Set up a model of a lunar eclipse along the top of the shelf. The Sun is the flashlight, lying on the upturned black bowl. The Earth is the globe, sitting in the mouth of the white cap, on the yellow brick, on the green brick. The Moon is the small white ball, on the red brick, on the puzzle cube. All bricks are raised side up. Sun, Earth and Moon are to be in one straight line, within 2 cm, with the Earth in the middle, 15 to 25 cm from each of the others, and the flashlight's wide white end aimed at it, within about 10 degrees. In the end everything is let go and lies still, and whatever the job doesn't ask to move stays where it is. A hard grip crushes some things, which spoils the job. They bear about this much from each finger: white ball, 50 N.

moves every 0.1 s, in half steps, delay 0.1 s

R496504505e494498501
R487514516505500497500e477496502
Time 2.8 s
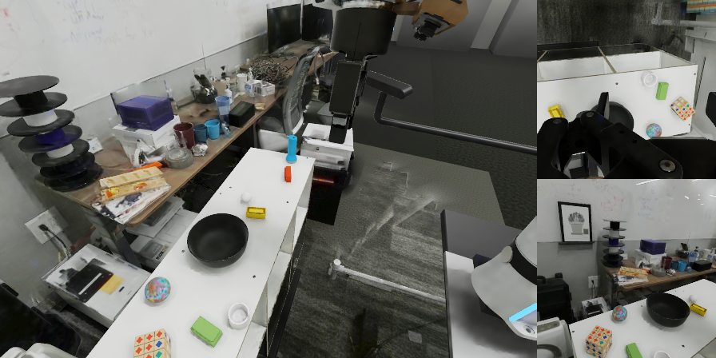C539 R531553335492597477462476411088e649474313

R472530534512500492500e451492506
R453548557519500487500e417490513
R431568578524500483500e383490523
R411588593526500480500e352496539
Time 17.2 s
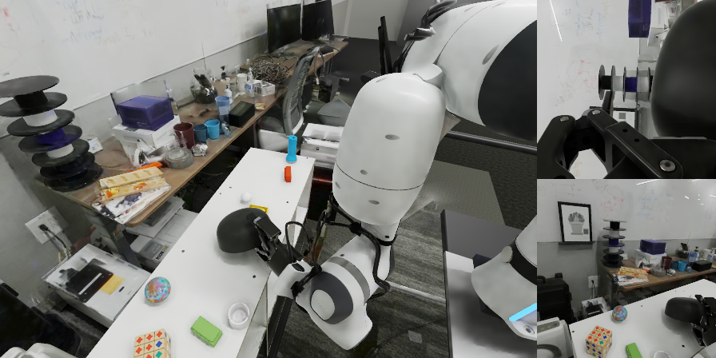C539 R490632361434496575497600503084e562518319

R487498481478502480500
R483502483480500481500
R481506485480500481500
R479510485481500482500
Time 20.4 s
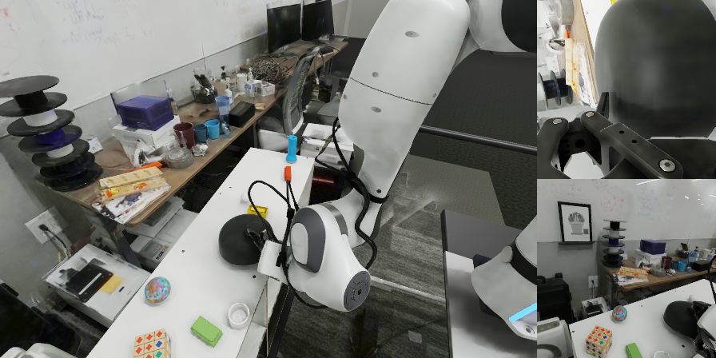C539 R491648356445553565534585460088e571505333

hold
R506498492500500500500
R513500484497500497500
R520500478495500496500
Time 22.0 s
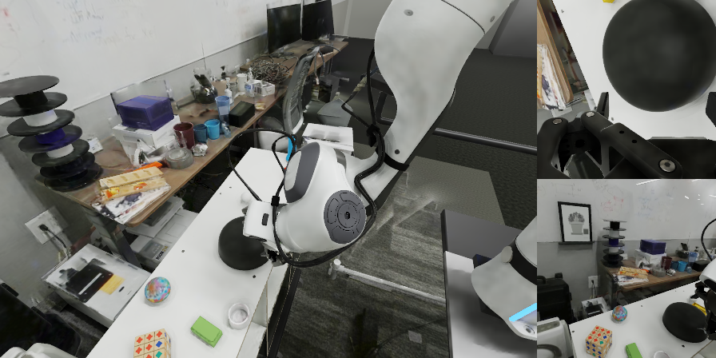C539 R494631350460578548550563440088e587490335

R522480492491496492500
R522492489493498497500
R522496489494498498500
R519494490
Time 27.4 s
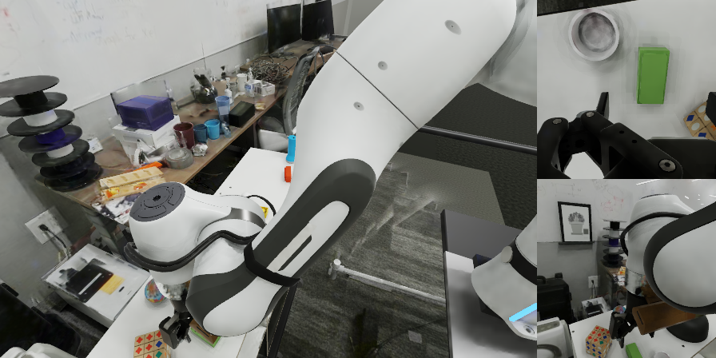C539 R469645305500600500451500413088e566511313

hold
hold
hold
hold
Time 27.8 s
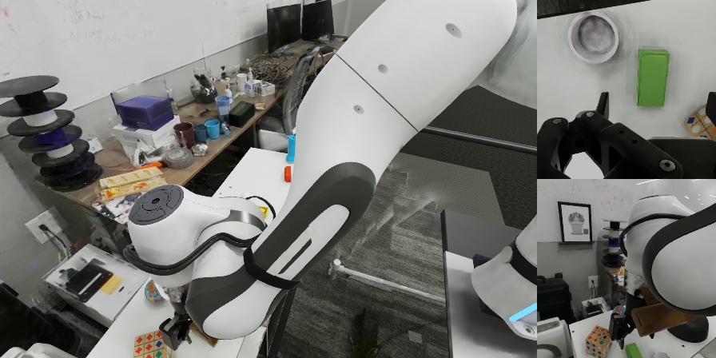C539 R469645305500600500451500413088e566511313

hold
hold
R501522498500500500477
R501544496500500500477
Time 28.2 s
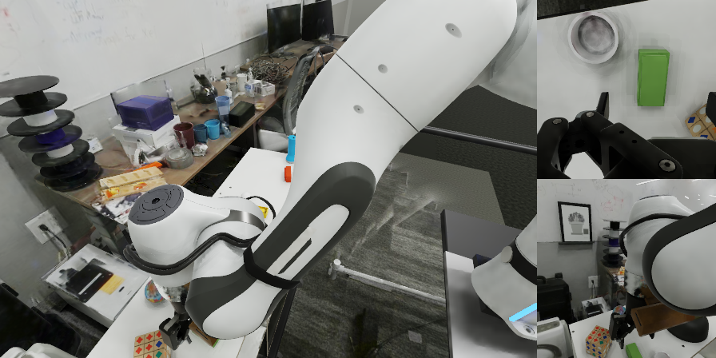C539 R469645305500600500450500413087e565512313

R501562496500500500479
R495572496499500502489
R490562497
R487550497
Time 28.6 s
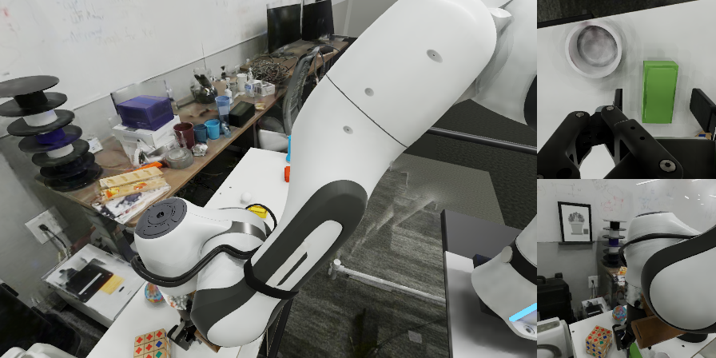C539 R471652304502600500450501414065e564515312

R484530497
R484514497
R486506499
R487502497
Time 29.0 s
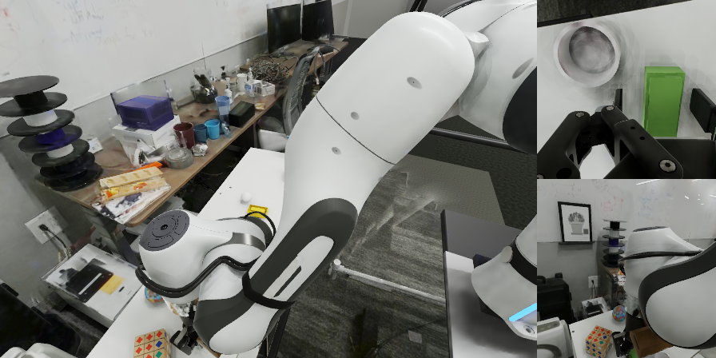C539 R471657304502600500450501413065e562519312

R488502498499500504489
R493504499499500504489
R496506499500500503477
R498504499499500502486
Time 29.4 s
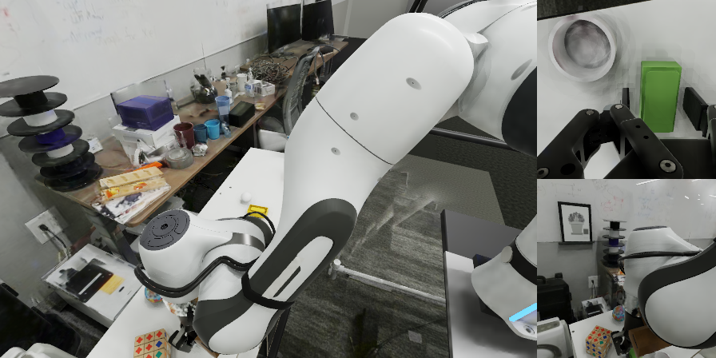C539 R469657304500600500450500413052e562519312

R500504500500500500480
R500500500500500500490
R500500500500500500478
R500498500500500500484
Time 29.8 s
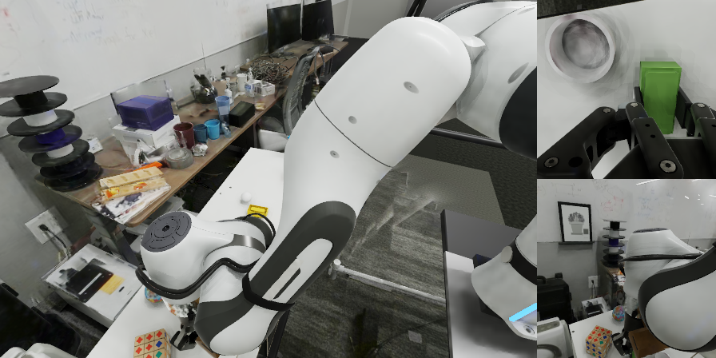C539 R469657304500600500450500414032e561519312

R500478503500500500485
R501456506500500500485
R497454529500498500490
R500456554501494498490
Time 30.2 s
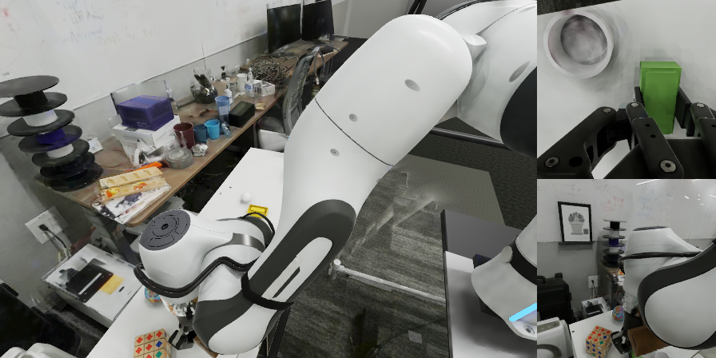C539 R467655305499600500450499414032e562519313

R502466577500492497490
R507474586499488494490
R511482566499488494490
R510488554499488494490
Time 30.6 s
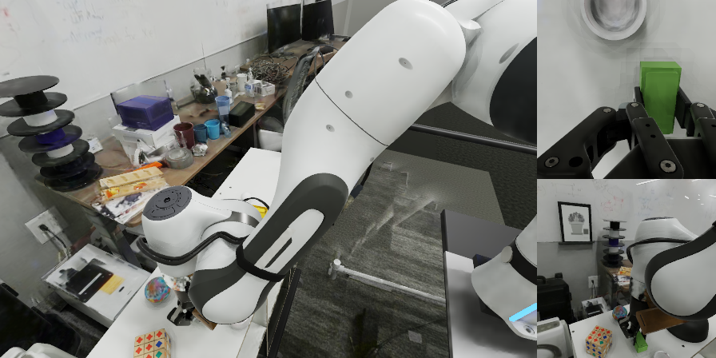C539 R466652315498600500450499413032e562517316

R508490540499488494490
R508494535499488494490
R506494531499488494490
R507498526499488494490
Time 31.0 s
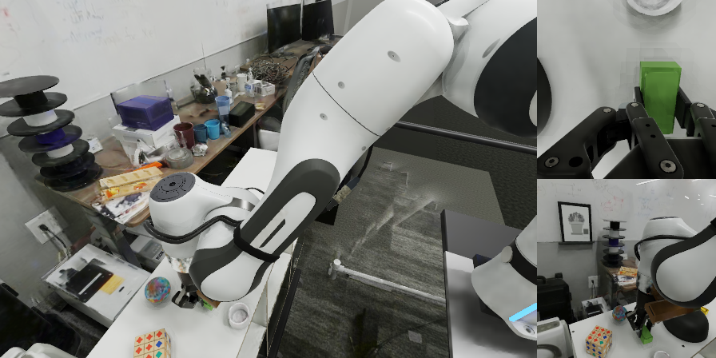C539 R465652322498600500452499412032e562517320

R505502522499490494490
R505504519499490494490
R503506518499490494490
R503506518499490494490
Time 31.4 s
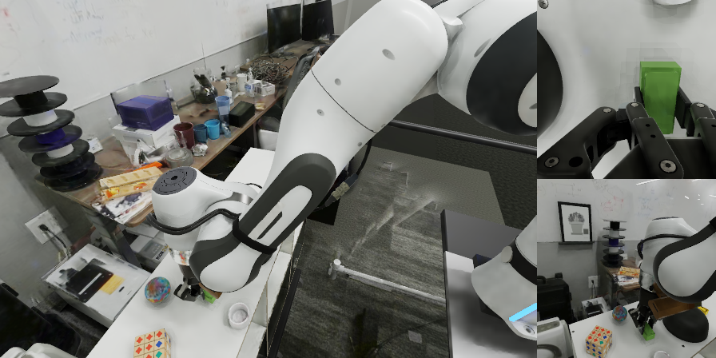C539 R465652326498600500453499412032e562518321

R503506518499490494490
R504504514499490494490
R506502508499492494490
R506500502499492494490
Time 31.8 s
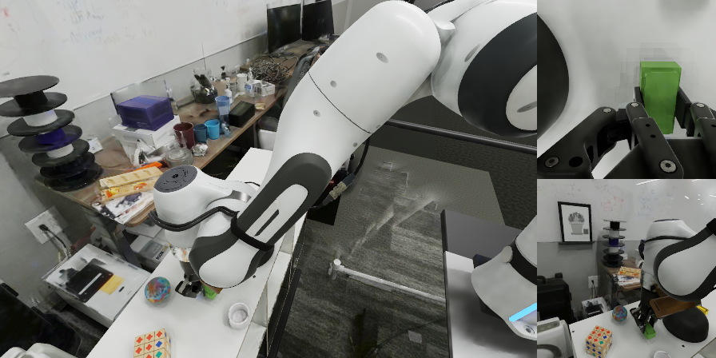C539 R465653328498600500454499411032e562519322

R507498501499492494490
R507498501499492494490
R506498502499492494490
R505498504500494497490
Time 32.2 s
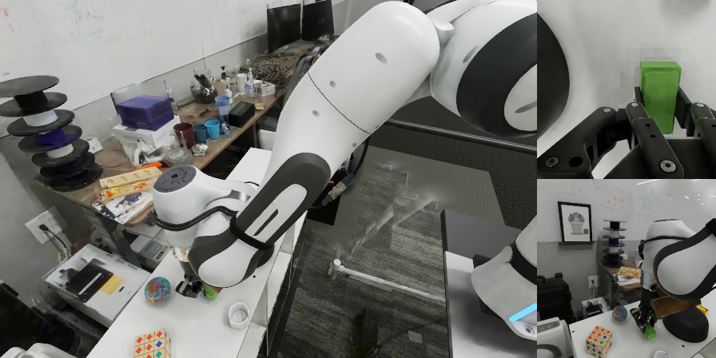C539 R465653327499600500455500410032e562519323

R503500503
hold
hold
hold
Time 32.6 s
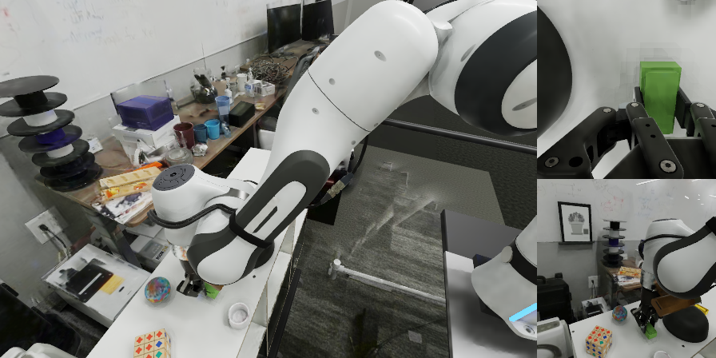C539 R466653328500600500457500410032e561519323

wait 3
R499510502
R496522502
R496524502
R493524502
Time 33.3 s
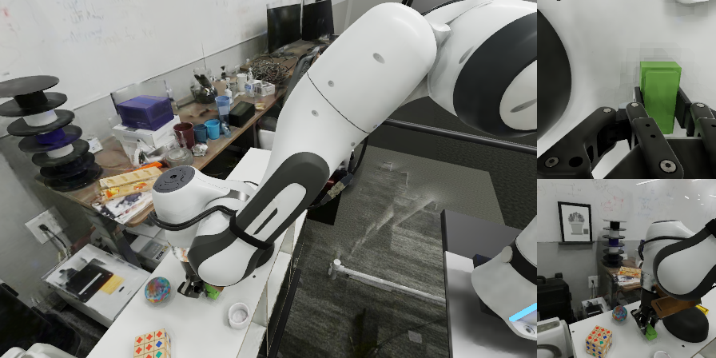C539 R466655328501600500457500410032e561520323

R492516504
R490508502
R490504502
R490502502
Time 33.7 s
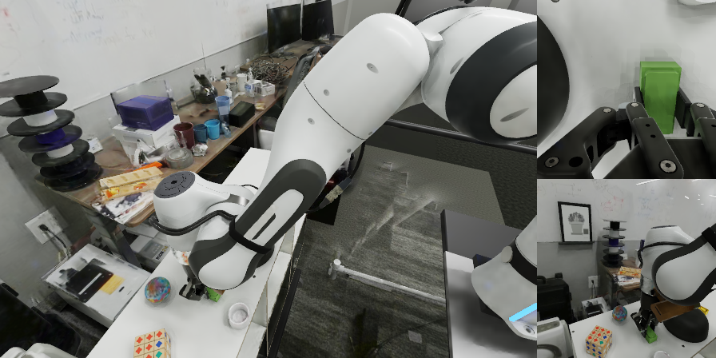C539 R466657328501600500457500410032e560521323

R490500502
R493502502
R493502502500500503514
R496502502
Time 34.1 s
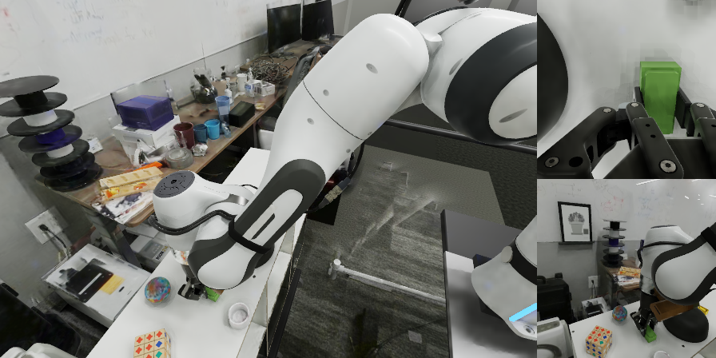C539 R466657328501600500457500410032e560522323

R499502502502500501528
R499502502500500500520
R506476499500500500511
R510452500
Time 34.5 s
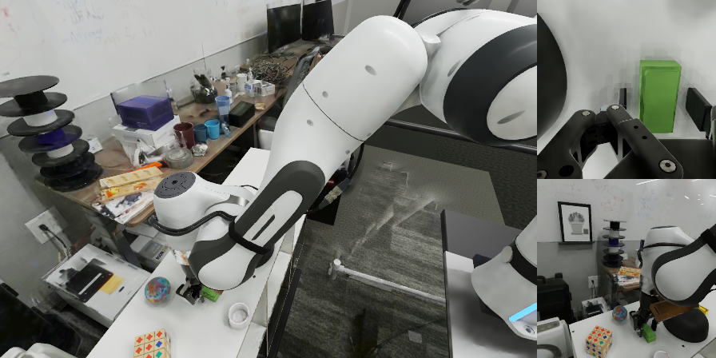C539 R465657328500600500457500410059e560522323

R517424504500502500528
R529402508501506498528
R547402528503516497528
R563410549507528495520
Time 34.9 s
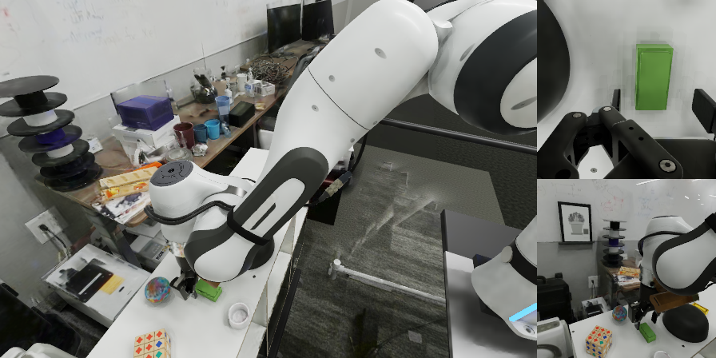C539 R463650329497600500457499410072e562518324

R574426565508538494511
R576436572508544494500
R577448573508548494500
R576452572508550496500
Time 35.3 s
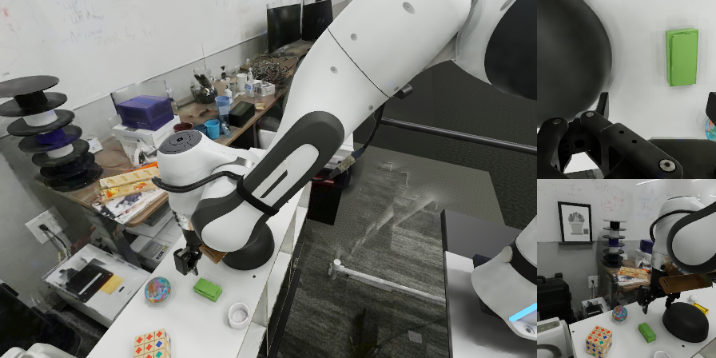C539 R467640340497600504443502418088e567510324

R574462573508550496500
R573470572508552499500
R570478572509552502500
R567484573509552502500
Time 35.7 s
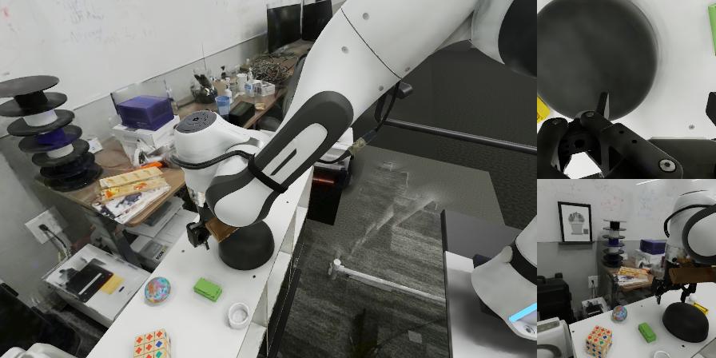C539 R474636354499600510426506434088e570505326

R564486570509552505500
R561486570508552506500
R560492569509552508500
R560500569508552509500
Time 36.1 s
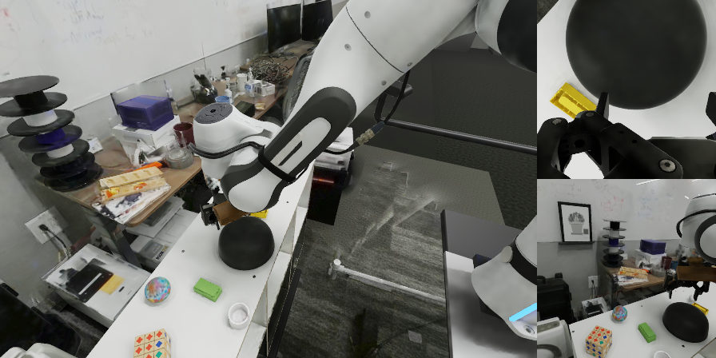C539 R480636368500599515412507453088e571504326

R558510565508552509500
R555518560506548508500
R542516537505536507500
R533520529502532507500
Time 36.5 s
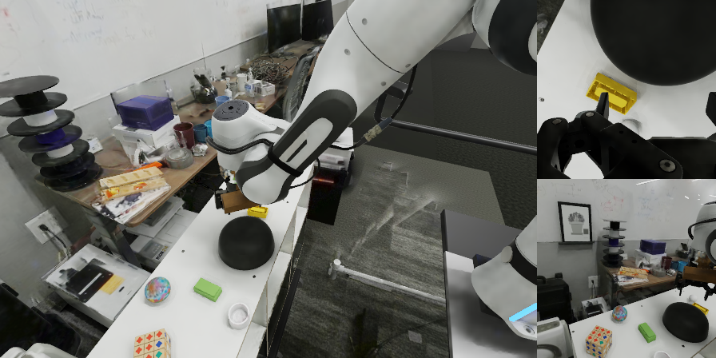C539 R486638380500598520404505474088e571504327

R527522524502530507500
R525522523502528507500
R524520522503526505500
R521514512502520504500
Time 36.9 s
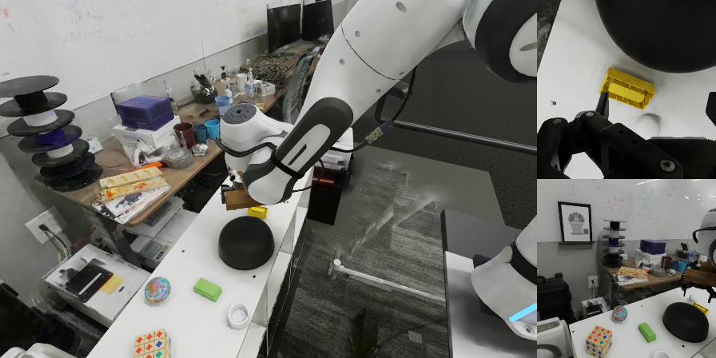C539 R490642386500597523401503486088e570506328

R519512508500518503500
R516508505499518504500
R516508505499518504500
R515508507501516506500
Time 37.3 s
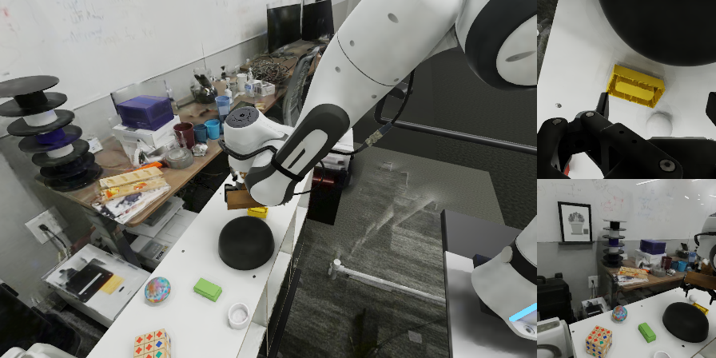C539 R491644389500597524400502491088e569507328

R516508508502516504500
R516510508500516503500
R516506503500514503500
R513502497500512503500
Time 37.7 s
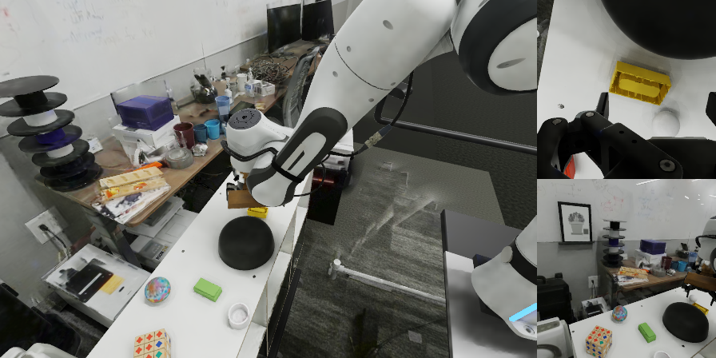C539 R492645391500597525400501495088e569508329

R509500495497510503500
R511498493499510502500
R511498493499508502500
R511498493499508502500
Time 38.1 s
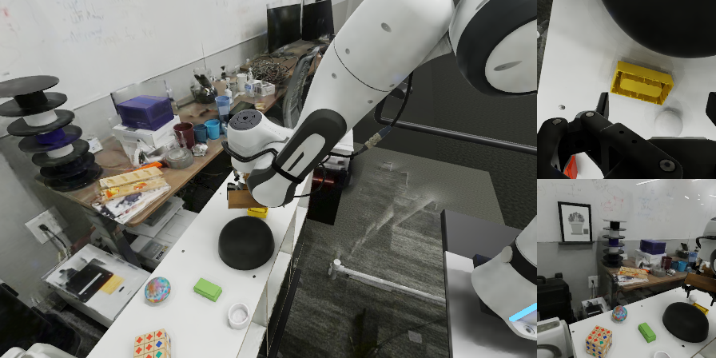C539 R492646391500597525400501497088e568508328

R509498492499506502500
R508498494
R507496495
R504496498
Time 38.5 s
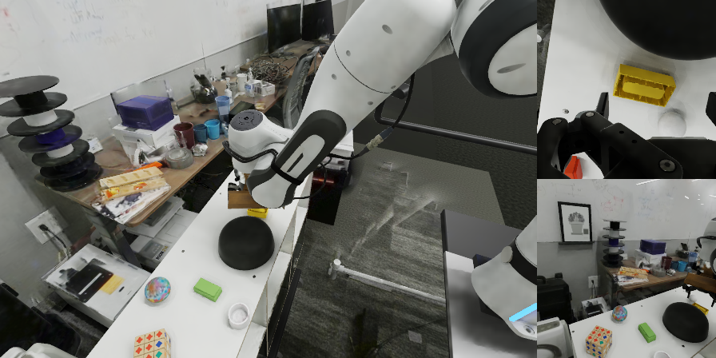C539 R493646390500597525400500499088e568508328

R503496500
R501494498
R501494498
R500494497
R501496498
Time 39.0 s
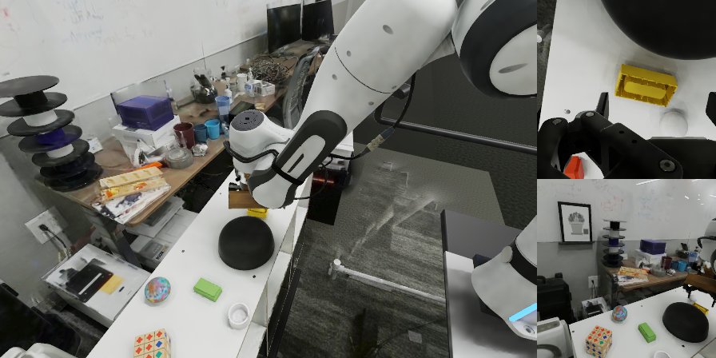C539 R493646391500597525400500499088e568508327

hold
hold
hold
hold
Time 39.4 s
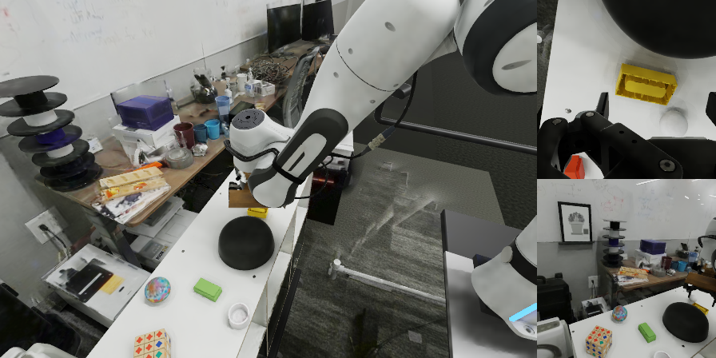C539 R493645390500597524400500500088e569507327

hold
R500500500504508498500
R502500501508518499500
R502500504515530497500
R503504505522540495500
R504508508523538493500
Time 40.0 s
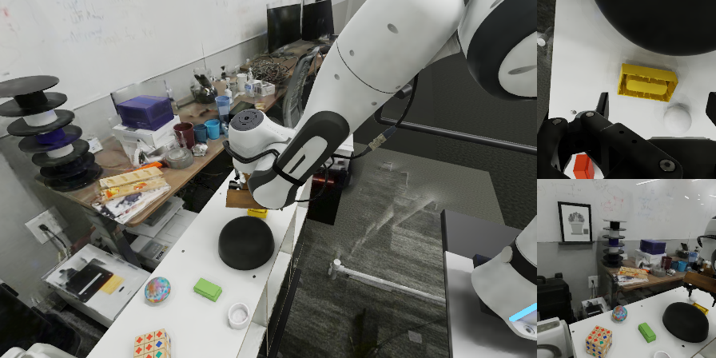C539 R494644390503596528401499512088e568508323

R498510512522532495500
R493510515517520495500
R491508521512512494500
R491506521509506495500
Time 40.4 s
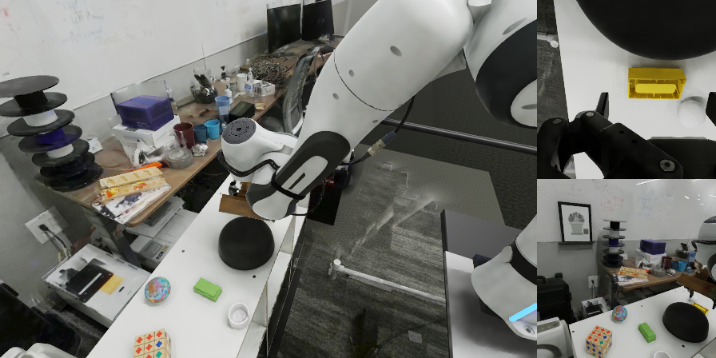C539 R495645389507594533403499523088e567510317

R491504521507504495500
R489504517507502495500
R489506514507502495500
R488506511505500497500
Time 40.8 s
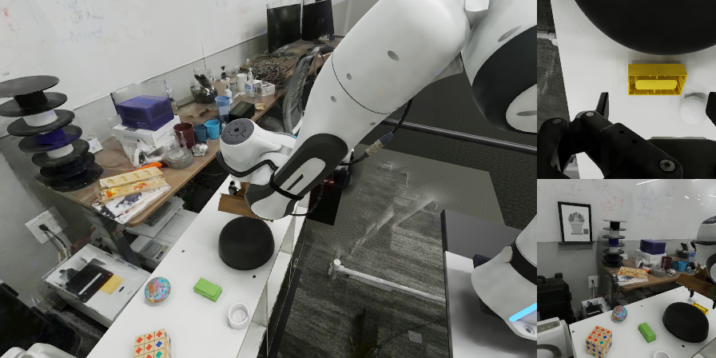C539 R495645390508594534403499525088e566511317

R492506509
R498504506
R500500503
hold
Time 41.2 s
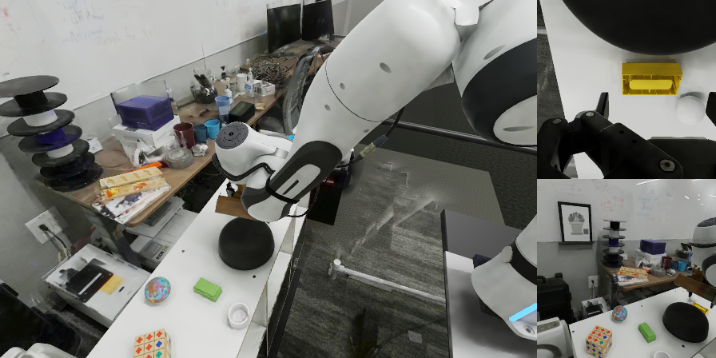C539 R494646391509593536403500525088e564513317

R501496498
R501496498
R503498497
R503498497
R503498497
R503498497
R503498497
R503498497
R505520504
R507540511498502499500
R507558516
R505572519
